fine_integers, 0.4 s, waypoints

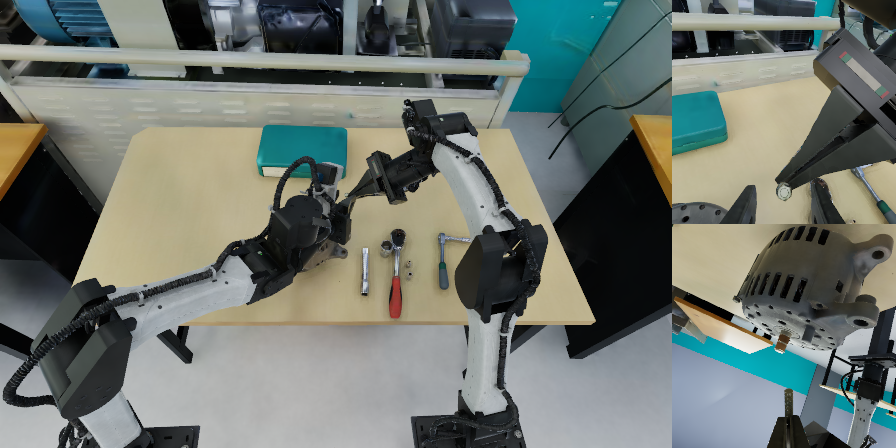R 416 -108 226, 0 78 -62, -88 -29 -36, 3. L 392 -82 248, 82 -52 -23, -50 -85 13, 32. Camera -82 -37 844, 57 -4 -82, -4 -100 2
41624,-10776,22630,-19806,11911,5757,292,39194,-8238,24812,21275,-4682,16244,3211

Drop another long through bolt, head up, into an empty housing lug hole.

41629,-10776,22631,-19806,11910,5754,0,39479,-8357,24712,21321,-4724,16202,3206
